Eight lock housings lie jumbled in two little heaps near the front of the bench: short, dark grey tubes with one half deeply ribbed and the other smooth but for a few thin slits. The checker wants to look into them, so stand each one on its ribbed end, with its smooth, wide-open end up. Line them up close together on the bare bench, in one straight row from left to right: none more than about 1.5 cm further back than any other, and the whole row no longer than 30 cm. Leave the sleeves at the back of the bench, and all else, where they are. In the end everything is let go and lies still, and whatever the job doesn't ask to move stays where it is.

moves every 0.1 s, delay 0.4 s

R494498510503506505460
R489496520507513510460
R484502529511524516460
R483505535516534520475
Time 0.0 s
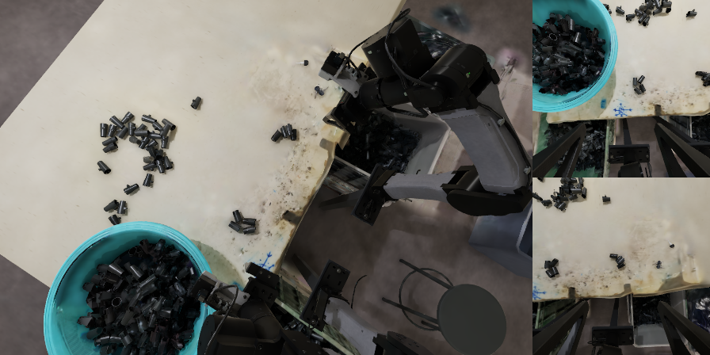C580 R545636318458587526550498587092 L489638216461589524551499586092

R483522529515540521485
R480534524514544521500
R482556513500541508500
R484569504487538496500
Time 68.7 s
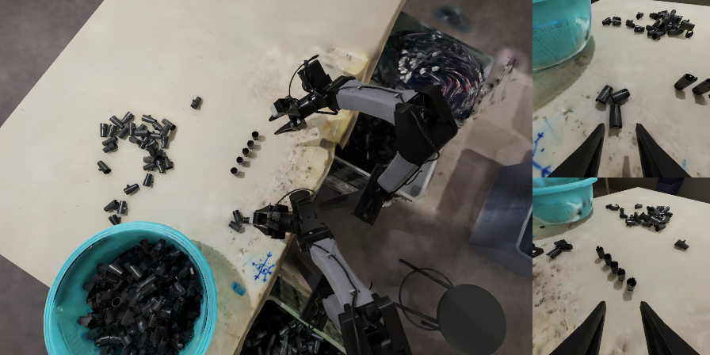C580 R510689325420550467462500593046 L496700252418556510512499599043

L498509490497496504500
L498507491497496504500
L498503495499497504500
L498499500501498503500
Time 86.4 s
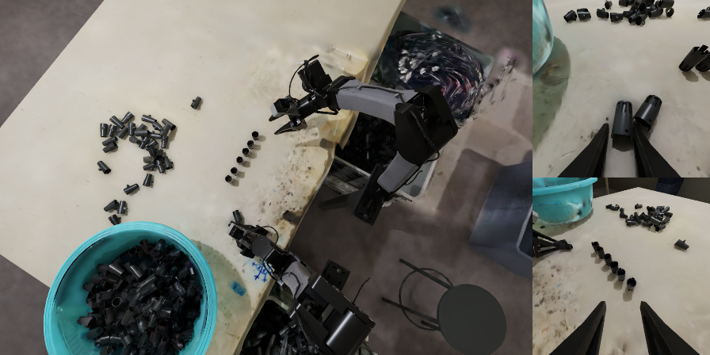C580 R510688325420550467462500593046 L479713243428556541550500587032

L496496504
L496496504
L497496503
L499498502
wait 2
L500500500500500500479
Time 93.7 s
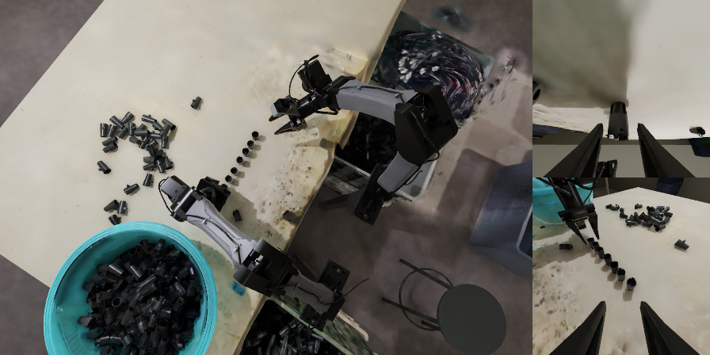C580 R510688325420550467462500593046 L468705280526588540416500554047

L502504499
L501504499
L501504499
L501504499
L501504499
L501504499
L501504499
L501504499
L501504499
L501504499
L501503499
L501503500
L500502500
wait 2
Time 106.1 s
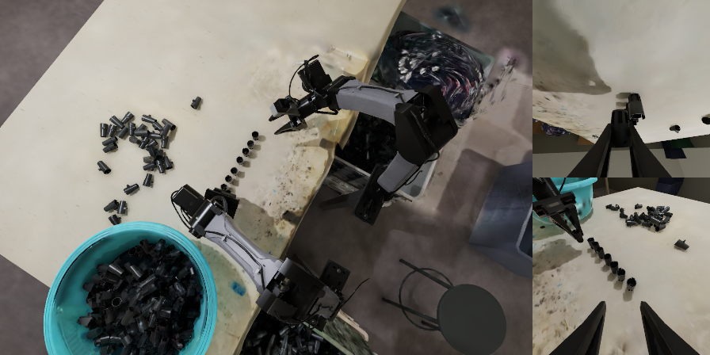C580 R510688325420550467462500593047 L472699273512589543405498530022

L506538488497500493490
L511530487497501492490
L513524486497501492490
L512519486497500492490
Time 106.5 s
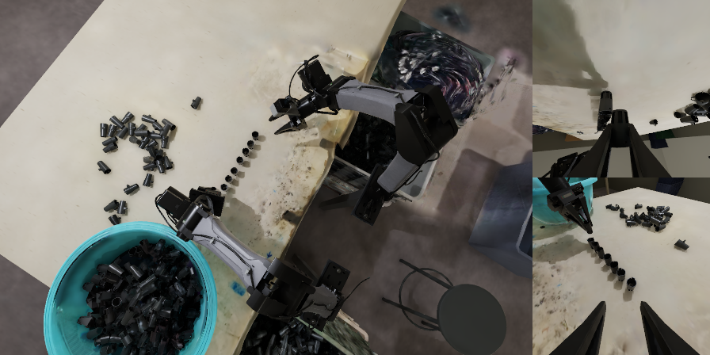C580 R510688325420550467462500593047 L461698275505587549403493523022

L512515486497500493490
L510513487497501493490
L510512487497500493490
L511512487497500493490
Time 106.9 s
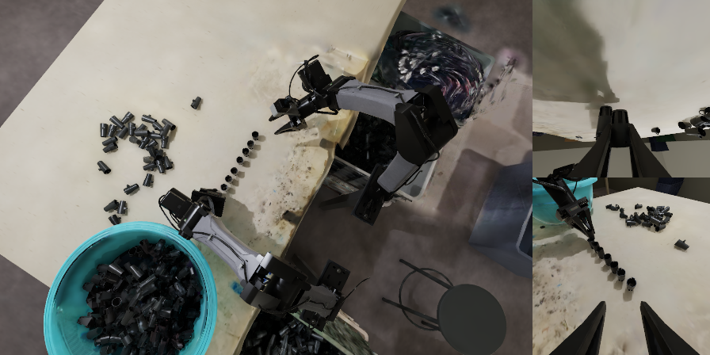C580 R510688325420550467462500593047 L461704275507588548403495523022

L510511487498500493490
L510511488498501494490
L508508491498501495490
L507505494498501497490
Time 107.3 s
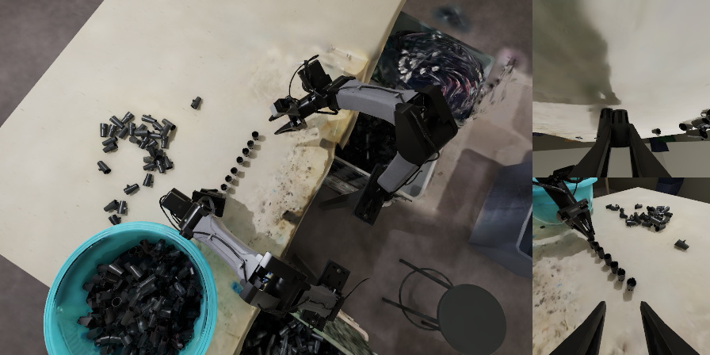C580 R510688325420550467462500593047 L461705275507588548403496523022

L507502497499501497490
L506500498
L504499499
L502499499
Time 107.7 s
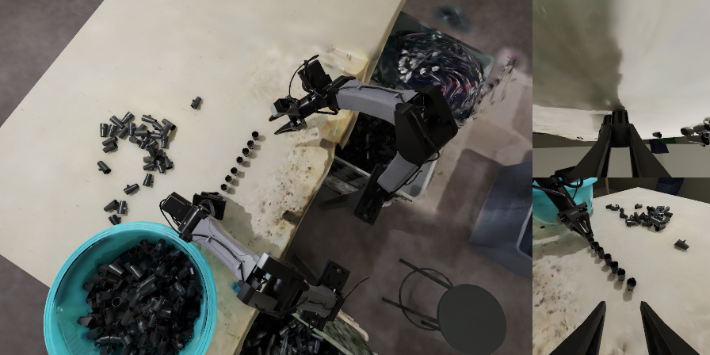C580 R510688325420550467462500593047 L462708272510588547403499523022

hold
hold
hold
hold
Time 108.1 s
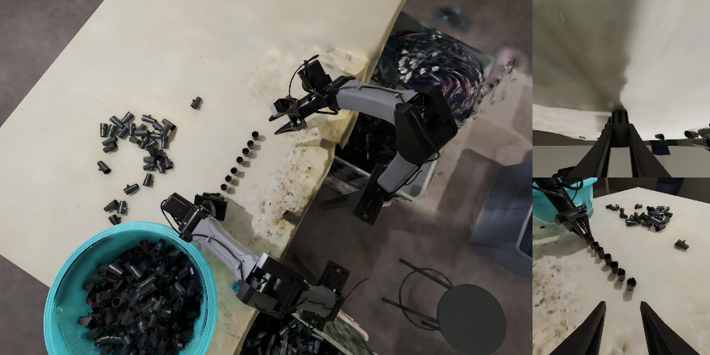C580 R510688325420550467462500593047 L463708272512588546403501524022

L499499500500500501527
L499499501500500501527
L499499501500500501518
L499498501
L499498501
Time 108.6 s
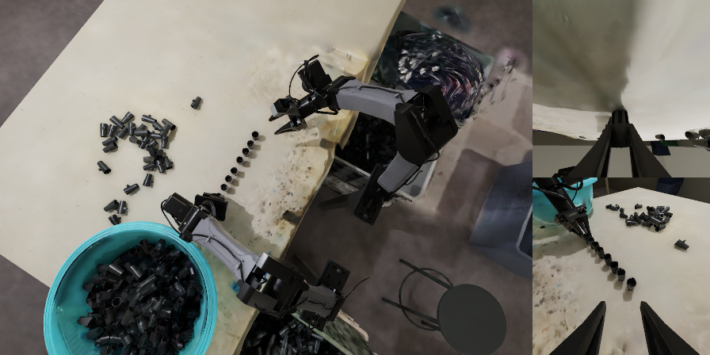C580 R510688325420550467462500593047 L464708271513588546403501524026

L499498501
L499495499
L500492498499500500500
L500485496
L500479494
L496472494
L492465495501500503500
L489461497503500505500
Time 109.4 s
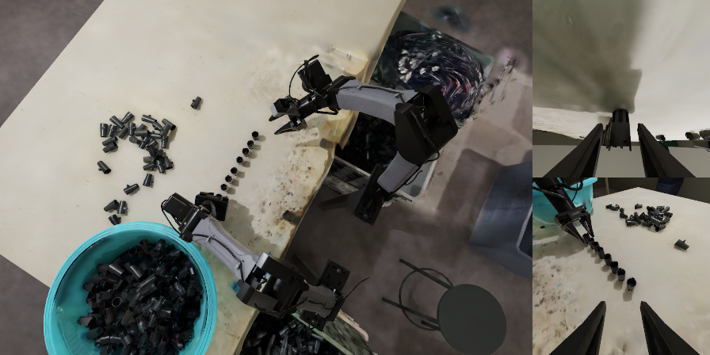C580 R510688325420550467462500593047 L464708271513588546403502524047

L488460498503499506500
L491465499503499505500
L492469501503500505500
L492472501503500505500
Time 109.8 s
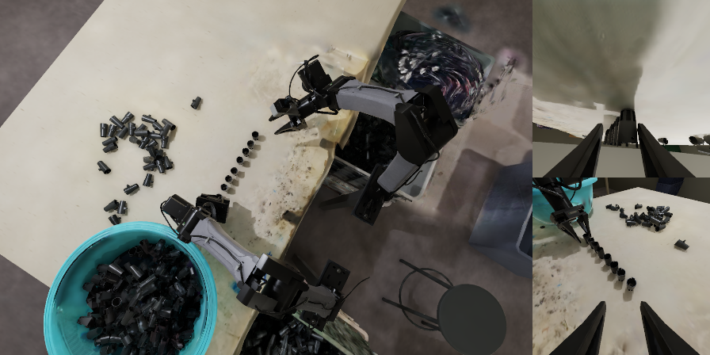C580 R510688325420550467462500593047 L465707269516589543403506524047

L492474501503500505500
L492474502503500506500
L491474502503500506500
L492476502503500505500
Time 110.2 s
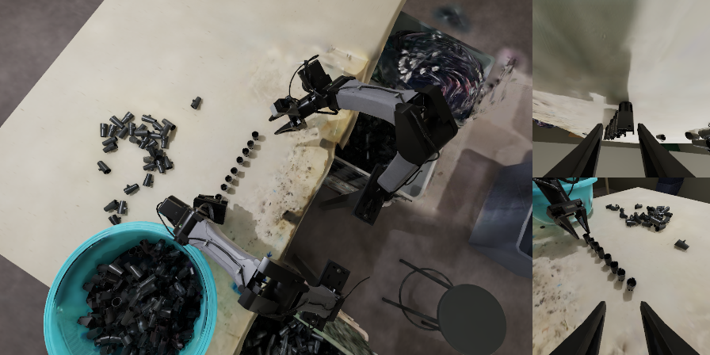C580 R510688325420550467462500593047 L465704268516589543403506524047

L494484501502499504500
L498495500
L501503500
L502506499
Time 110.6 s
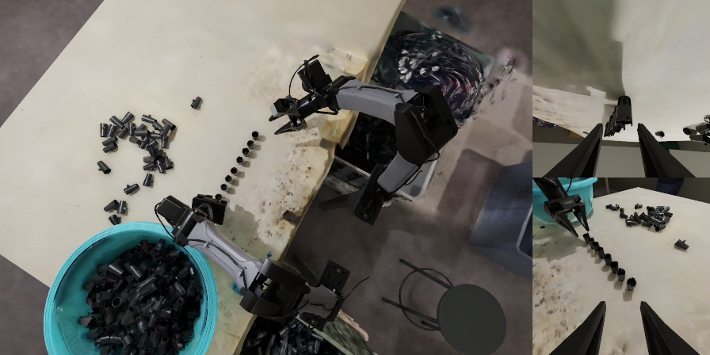C580 R510688325420550467462500593047 L464700269514588545403504524047

L502506500
L502506499
L501506499
L501506499
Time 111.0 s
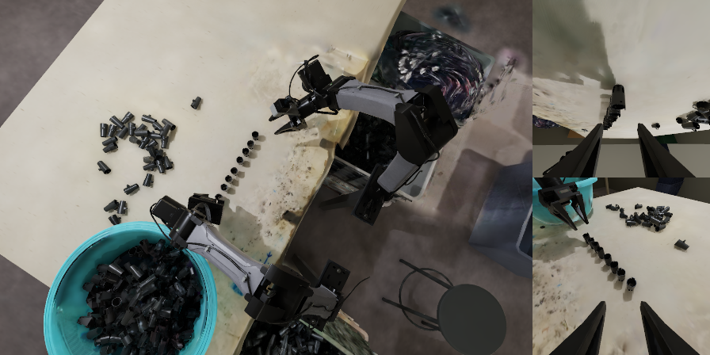C580 R510688325420550467462500593047 L462696269511588546403500524047

L501505500
L501505500
L500504500
L500504500
L499503500
L499503501
L499502501
L499502501
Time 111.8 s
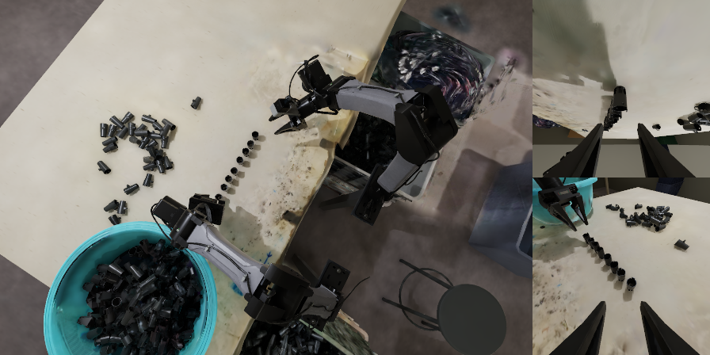C580 R510688325420550467462500593047 L463697269512588546403501524047

L498502500
L498502500
L499502501
L499502501
L499502501
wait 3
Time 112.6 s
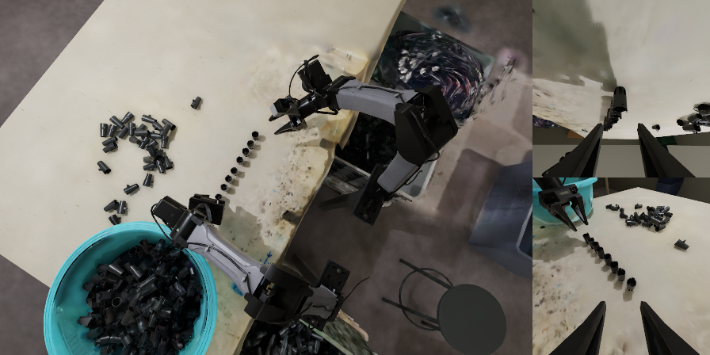C580 R510688325420550467462500593047 L463697268512588546403501523047

L502500500
L505499501
L513495501
L521491501
L532482503501502501500
L538467507503503504500
L536459508504503506500
L531461508504503506500
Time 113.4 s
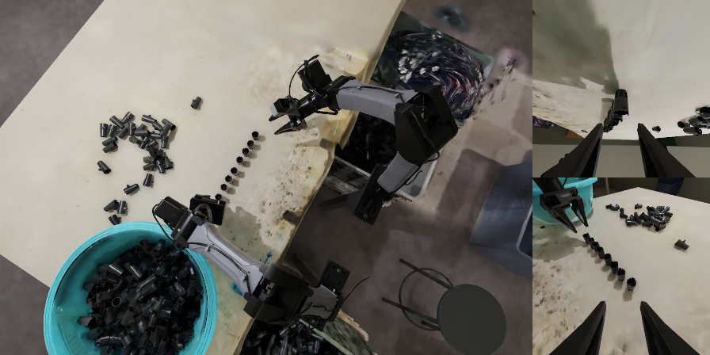C580 R510688325420550467462500593047 L464699268513588545403503522047

L522470505504502505500
L516479503503501503500
L510484502502501502500
L505483503502501503500
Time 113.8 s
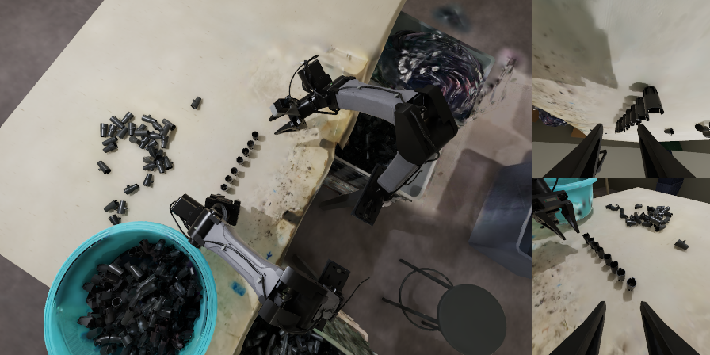C580 R510688325420550467462500593047 L476696268516589543403505525047

L504483504503501503500
L504483503503501504500
L504483503503501504500
L504483503503501503500
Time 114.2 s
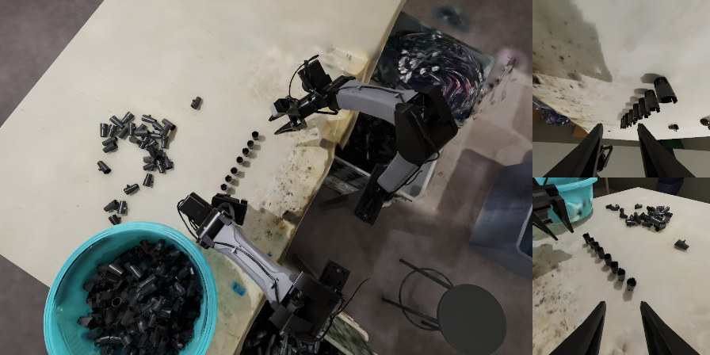C580 R510688325420550467462500593047 L480694268516589544403505526047

L502483504502501503500
L501490502
L501496501
L500498500
L500498500
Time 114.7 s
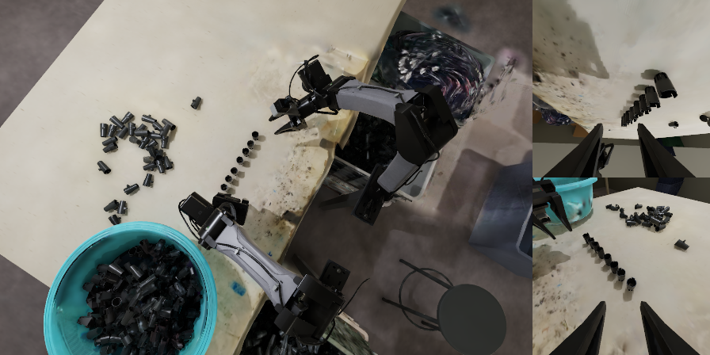C580 R510688325420550467462500593047 L481692269514588545403502526047

L500498500
L500498500
hold
hold
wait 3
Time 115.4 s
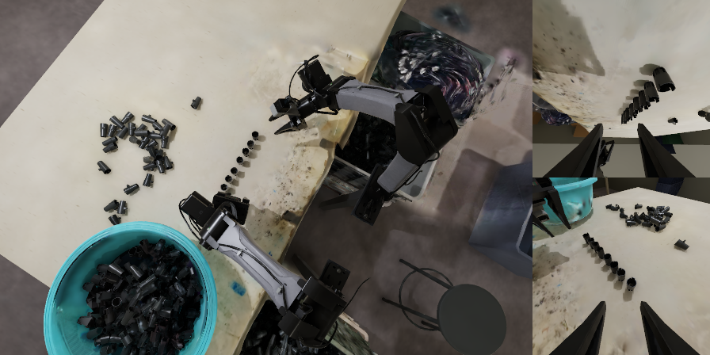C580 R510688325420550467462500593047 L481690269513588545404501526047

hold
hold
hold
hold
